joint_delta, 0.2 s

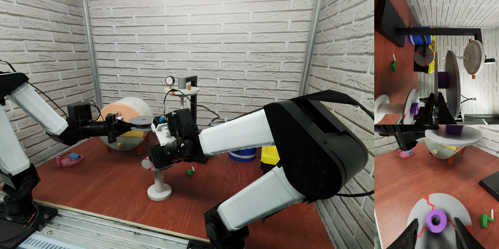R joints 51 53 25 -1 -1 -2, 201 -59 150, 53 69 -49, 79 -61 0, 49. L joints -14 82 24 58 49 -90, 307 92 202, 44 -90 -1, 1 0 100, 4. Camera -350 -300 462, 92 24 -32, 25 -97 0

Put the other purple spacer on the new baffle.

R500530496545500497501 L500500500500500500496
